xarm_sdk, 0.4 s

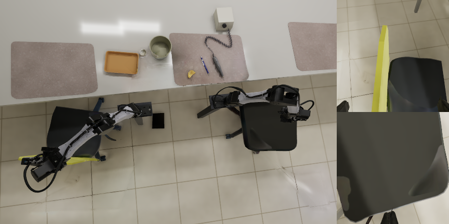R -153 -716 -12, -12 -33 -94, -94 34 0, 0. L -231 817 205, 18 70 -69, 98 -22 3, 92. Camera -225 244 1379, 14 -10 -98, -12 -99 9
right.set_servo_cartesian([-152.9, -716.2, -12.3, -179.9, -20.6, -110.1])
right.set_gripper_position(0)
left.set_servo_cartesian([-231.3, 816.8, 204.7, 177.4, -46.1, 79.4])
left.set_gripper_position(850)

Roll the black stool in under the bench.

right.set_servo_cartesian([-157.1, -715.9, -14.8, -180.2, -20.6, -110.9])
left.set_servo_cartesian([-248.0, 818.6, 206.4, 178.8, -48.8, 77.0])
